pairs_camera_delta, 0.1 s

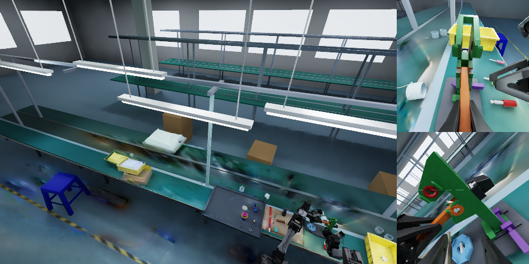R 1147 871 1637, 45 -28 85, 60 80 -6, 47. L 1121 820 1700, 87 47 -13, -37 45 -81, 13. Camera 1754, 0 -84 -54

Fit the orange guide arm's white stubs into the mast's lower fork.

R: position x=+0 y=+0 z=+0 rotation rx=+0.1 ry=+0.0 rz=+0.0 grip=+1 | L: position x=-7 y=-21 z=-7 rotation rx=+0.9 ry=+0.8 rz=-3.1 grip=-2
